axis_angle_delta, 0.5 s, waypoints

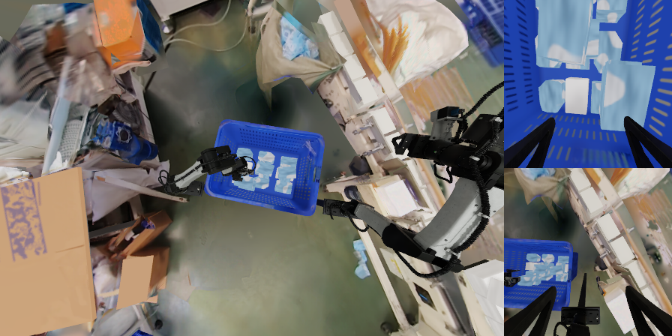R 272 -473 1184, 49 -1 -87, 0 -100 1, 94. L 145 153 631, 4 -29 -96, -100 0 -4, 93. Camera 55 0 1753, 11 8 -99, 13 -99 -7

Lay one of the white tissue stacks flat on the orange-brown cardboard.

right position: 0.0 0.0 0.0
left position: 5.2 3.1 -11.8; rotation: -0.02 0.64 -0.77 5.3; gripper: 9.4
